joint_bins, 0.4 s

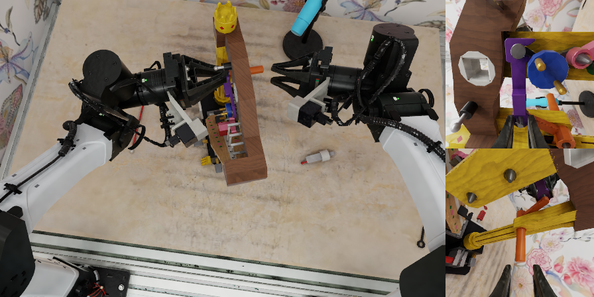R joints 10 113 90 -12 -68 -97, 448 -61 246, 14 97 -22, 45 13 89, 23. L joints -15 102 63 44 57 86, 413 40 283, 29 -96 4, 1 -4 -100, 15. Camera 159 1 764, 25 4 -97, 13 -99 -1

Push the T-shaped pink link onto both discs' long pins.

128 128 128 128 128 128 63 128 128 127 130 127 128 85
